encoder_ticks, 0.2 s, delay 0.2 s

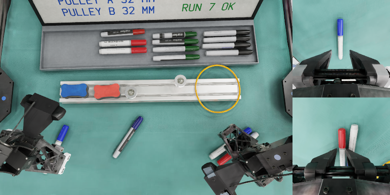R joints 33 7 43 1 43 -4, -149 -239 13, 3 -5 -100, 81 59 0, 22. L joints -34 -5 45 1 51 -102, -142 253 66, 2 1 -100, -38 -93 -2, 45. Camera -130 1 681, 20 0 -98, 0 -100 -1
2420,2129,2541,2061,2536,2002,22,1663,1991,2560,2059,2627,889,45

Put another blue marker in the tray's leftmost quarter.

2420,2129,2543,2061,2534,2002,0,1663,1991,2560,2059,2627,889,46
